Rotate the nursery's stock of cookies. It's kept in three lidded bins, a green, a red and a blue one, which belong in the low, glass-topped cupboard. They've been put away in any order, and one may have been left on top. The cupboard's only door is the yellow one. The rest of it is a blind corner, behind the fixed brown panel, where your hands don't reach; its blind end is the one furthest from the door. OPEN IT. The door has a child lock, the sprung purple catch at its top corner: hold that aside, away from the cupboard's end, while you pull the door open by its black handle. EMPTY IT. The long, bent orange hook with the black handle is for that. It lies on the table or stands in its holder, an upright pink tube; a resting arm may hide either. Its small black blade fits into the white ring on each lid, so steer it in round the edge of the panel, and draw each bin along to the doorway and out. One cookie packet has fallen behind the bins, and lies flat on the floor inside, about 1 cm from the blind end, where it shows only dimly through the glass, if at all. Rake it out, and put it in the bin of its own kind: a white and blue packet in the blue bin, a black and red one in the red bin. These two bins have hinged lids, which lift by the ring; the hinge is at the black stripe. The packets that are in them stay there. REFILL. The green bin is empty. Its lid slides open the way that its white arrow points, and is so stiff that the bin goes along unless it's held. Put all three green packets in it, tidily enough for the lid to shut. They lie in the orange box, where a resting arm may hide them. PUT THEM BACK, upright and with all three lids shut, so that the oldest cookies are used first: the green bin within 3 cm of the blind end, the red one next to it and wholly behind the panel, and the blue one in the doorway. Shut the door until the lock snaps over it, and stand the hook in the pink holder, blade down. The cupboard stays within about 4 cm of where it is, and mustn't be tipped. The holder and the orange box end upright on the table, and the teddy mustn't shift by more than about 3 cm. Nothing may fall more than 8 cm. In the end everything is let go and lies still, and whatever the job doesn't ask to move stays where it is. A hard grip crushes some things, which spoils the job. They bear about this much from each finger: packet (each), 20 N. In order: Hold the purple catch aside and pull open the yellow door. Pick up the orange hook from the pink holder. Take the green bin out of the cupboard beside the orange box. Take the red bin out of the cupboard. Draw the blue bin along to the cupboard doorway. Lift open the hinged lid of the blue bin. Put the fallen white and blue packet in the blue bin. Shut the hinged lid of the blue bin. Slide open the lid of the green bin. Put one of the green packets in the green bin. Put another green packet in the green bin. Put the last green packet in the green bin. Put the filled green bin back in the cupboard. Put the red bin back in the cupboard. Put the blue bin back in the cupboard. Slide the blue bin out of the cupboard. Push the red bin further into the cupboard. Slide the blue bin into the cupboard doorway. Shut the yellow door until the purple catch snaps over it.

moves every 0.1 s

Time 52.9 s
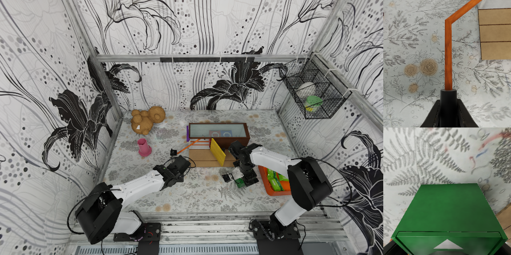C550 R568718345519598503468504595088 L476710349499585553600502498017

R500455497499501501500 L515486513506503494490
R497451501502501503500 L514486513506503494490
R493458500502504509500 L514486514506502494490
R490469497501507514500 L512487512505502495490
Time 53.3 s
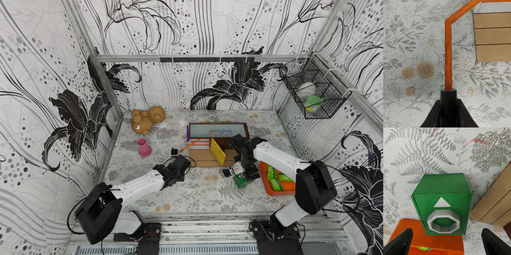C550 R565707347514599505468500595088 L478708351502584555600500497017

R486478497501510519500 L509491509504501496490
R482481498501512523500 L505496504
R479483498502513525500
R478485499502513526500
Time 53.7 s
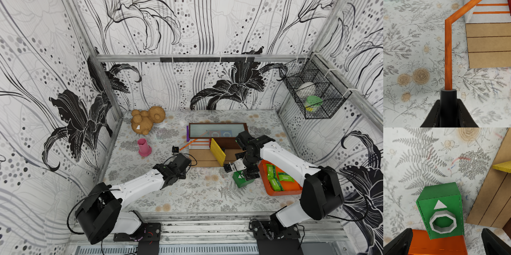C550 R562703346496600504479495598088 L480706353505582557600497496017

R477487498502513526500
R477487500502513527500
R476486501502513527500
R475484502503513528500
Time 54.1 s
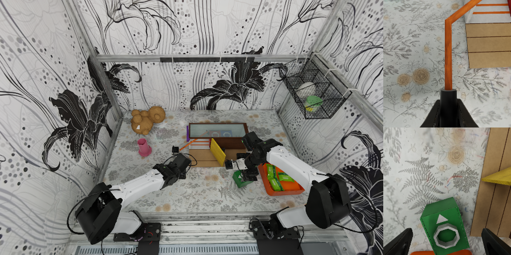C550 R557702345474596505493492599088 L480706353505582557600497496017

R474482503503513529500
R473481504503514529500
R473479506504514530500
R473478507504514530500
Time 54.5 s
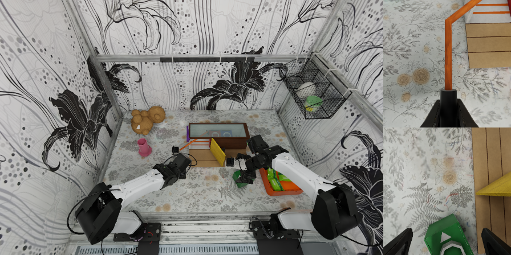C550 R551700343453588510508492599088 L480706353505582557600497496017

R475478507504513529500
R476477508504513529500
R478477508504512527500
R480477508504511525500
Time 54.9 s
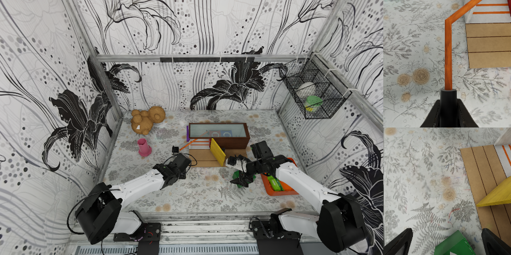C550 R546699342436575517522496598088 L480706353505582557600497496017

R483477508505509522500
R484479507505508520500
R486481505504507518500
R486482503504506517500
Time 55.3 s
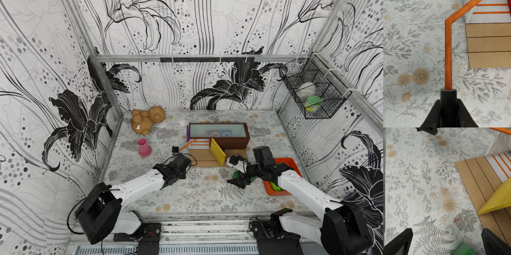C550 R543699342428565523531500595088 L480706353505582557600497496017

R488482505504505514500
R490482505505503511500
R492481506505501508500
R493483505505500506500
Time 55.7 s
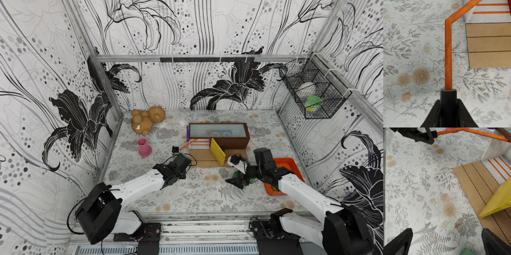C550 R542698343425561527535502594088 L480706353505582557600497496017

R494484504504499505500
R494485503504499505500
R495487503504499504500
R496489502504500503500
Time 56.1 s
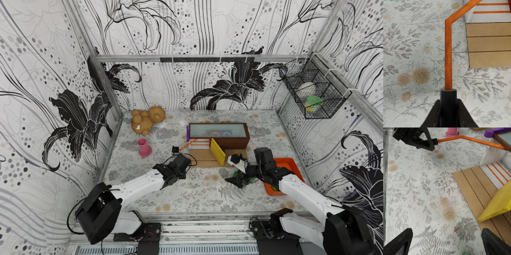C550 R541695343423557528535501594088 L480706353505582557600497496017

R498493502
R499497501
hold
hold
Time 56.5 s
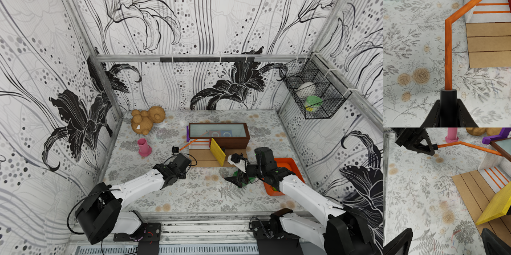C550 R540694344422556529535500594088 L480706353505582557600497496017

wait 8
L501500501
L502499501
L506499502500501500490
L510497504501502500490
L514495506
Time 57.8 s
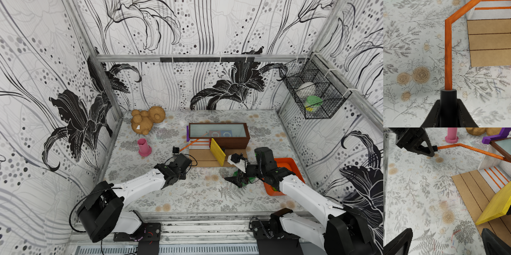C550 R540694344422556529535500594088 L480708352504583556600499495017

L518492507502503499490
L518490508502503498490
L512491507
L511492506
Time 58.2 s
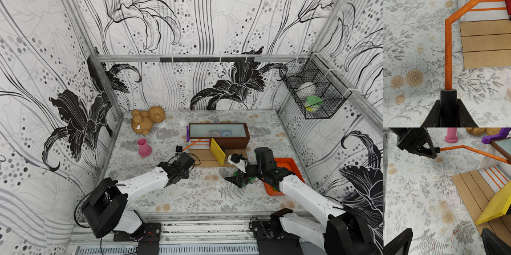C550 R540694344422556529535500594088 L484707354505583556600499493017

L513493505
L515493506501502499490
L515493506
L512493506
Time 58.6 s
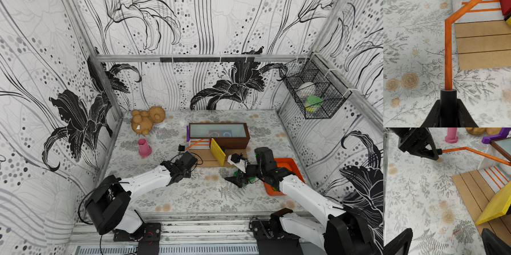C550 R540694344422556529535500594088 L487707355506583555600499492017

L508494504
L506494503
L505494503
L505494503
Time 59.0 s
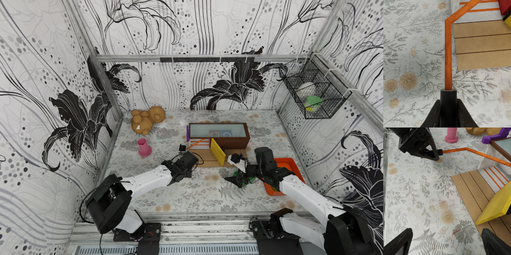C550 R540694344422556529535500594088 L487707355506583555600499491017

L505494503
L504494503
L502497502
hold
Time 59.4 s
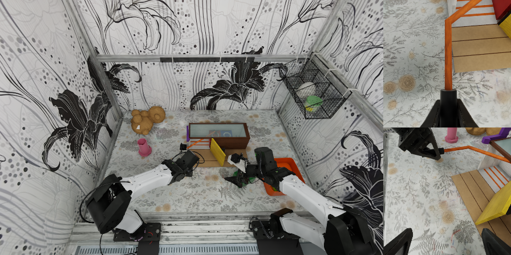C550 R540694344422556529535500594088 L489705355507582556600498491017

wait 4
L500500500501501500490
L502500499
L501501500
L501503500500501501490
L500506501499501502490
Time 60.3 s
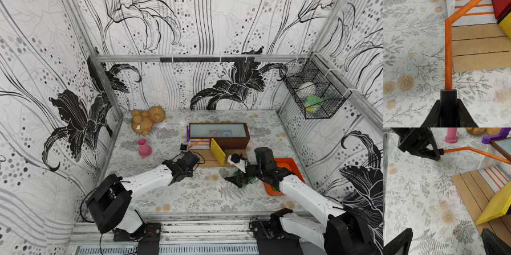C550 R540694344422556529535500594088 L489706355507582556600498491017

L500509501498501503490
L500508501
L501505502
L501502502
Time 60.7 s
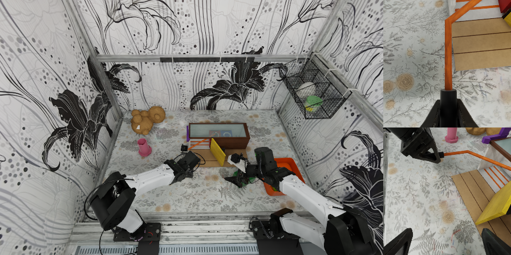C550 R540694344422556529535500594088 L489708355505584554600500491017

L501502501
L499502501
L498501500
L495502498
L492503497
L485504496
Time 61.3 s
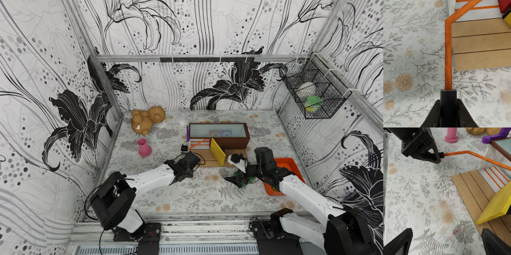C550 R540694344422556529535500594088 L489709355505584555600500491017

L479505495
L472505494500499501490
L469505493500498501490
L475505491499495501490
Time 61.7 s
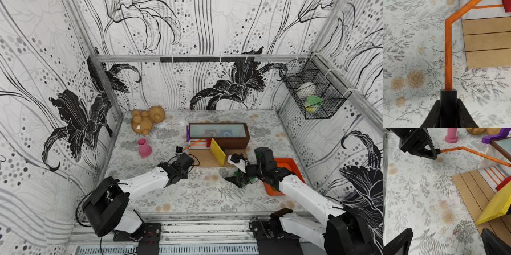C550 R540694344422556529535500594088 L482709354504583556600500493017

L481504489499494501490
L487504489499493501490
L488504487499492501490
L489504487499491501490
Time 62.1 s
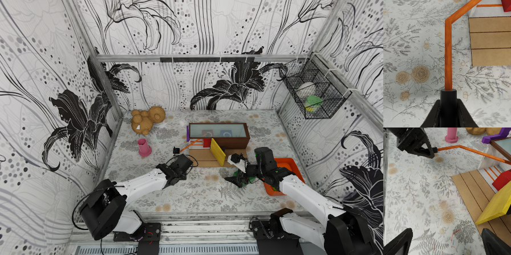C550 R540694344422556529535500594088 L480709352502583555600499498017

L490504486500491501490
L491504487500490502490
L492503487500491502490
L493503488499491502490
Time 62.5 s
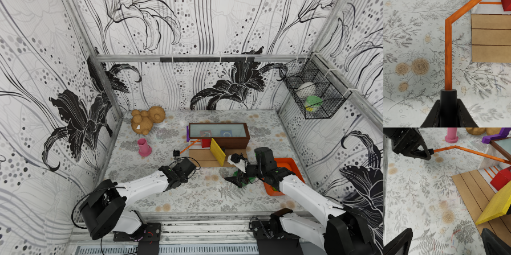C550 R540694344422556529535500594088 L481710349499583556600499504017

L493503490499491502490
L494502491499491502490
L495502491499491502490
L496502491499491502490
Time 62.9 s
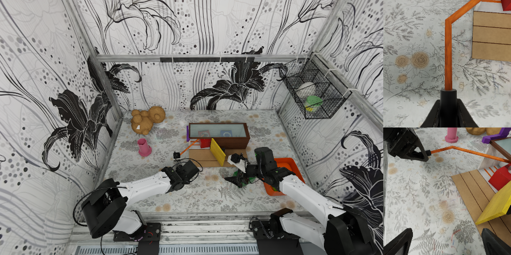C550 R540694344422556529535500594088 L483710346496583555600498509017

L496502491499491503490
L496502491500491503490
L495502491500491503490
L494501491499491503490
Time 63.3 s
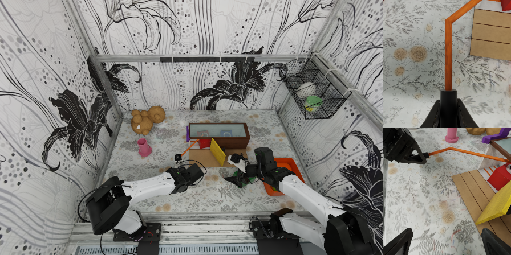C550 R540694344422556529535500594088 L485710344493583555599498515017

L495499492499491503490
L495498493500491503490
L495498493500492503490
L493499494500493503490
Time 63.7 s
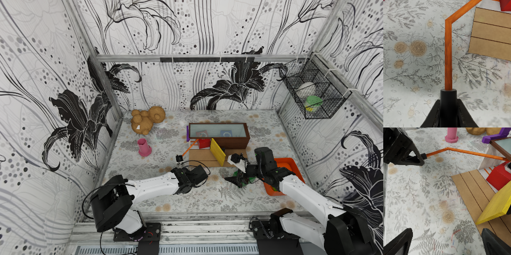C550 R540694344422556529535500594088 L487709342491584554598497521017

L491499497500495503490
L490500498500496504490
L490501499500497504490
L490501499500498504490
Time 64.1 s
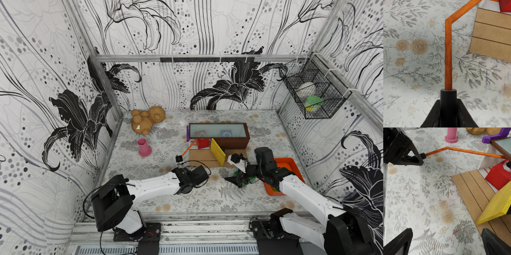C550 R540694344422556529535500594088 L487708341490584554597497523017

L491501499500498504490
L492501499500499503490
L494501499
L496501499
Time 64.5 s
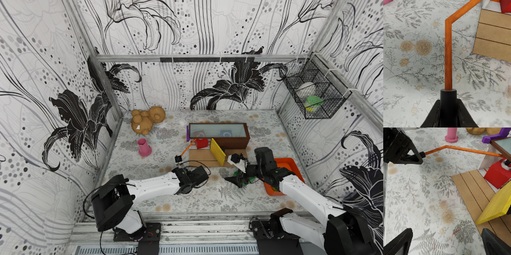C550 R540694344422556529535500594088 L485708341487583554597499524016

L497501499
L498501499
L499501499
L499501499
L499501499
L499501499
L499501499
hold
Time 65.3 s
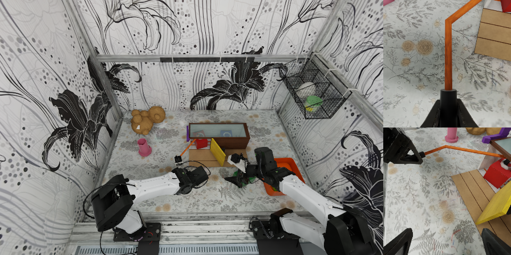C550 R540694344422556529535500594088 L485709341486583554597500524016

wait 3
L500500498
L500501496500499499490
L500503492
L500504488500499500490
